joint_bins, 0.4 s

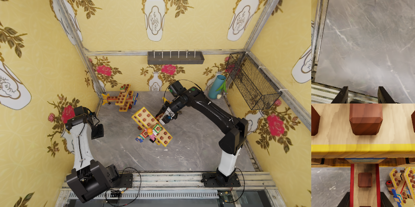R joints 37 107 109 -67 -40 -107, 273 43 271, -14 71 -69, 48 66 58, 31. L joints 28 67 64 -72 4 12, 207 403 191, 25 7 -97, 26 -97 0, 37. Camera -141 58 882, 65 1 -76, 0 -100 -2

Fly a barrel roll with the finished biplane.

124 132 117 96 140 121 0 128 128 128 128 128 128 105
